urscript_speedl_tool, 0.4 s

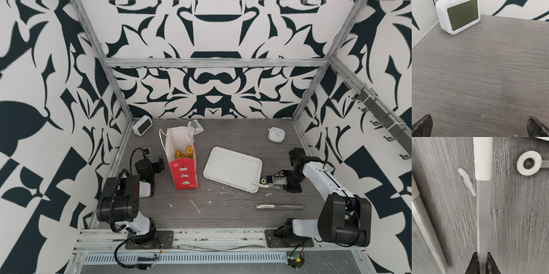R 396 816 341, 0 100 1, 11 -1 99, 7. L -292 822 501, -18 42 89, 98 0 20, 92. Camera 882, 1 78 63, 100 -1 0

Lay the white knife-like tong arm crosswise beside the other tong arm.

speedl(in_tool([0.002, -0.055, 0.082, 0.01, 0.00, -0.01]), a=5) # right
rq_move(255) # right
speedl(in_tool([0.000, 0.000, 0.000, 0.00, 0.00, 0.00]), a=5) # left
rq_move(0) # left
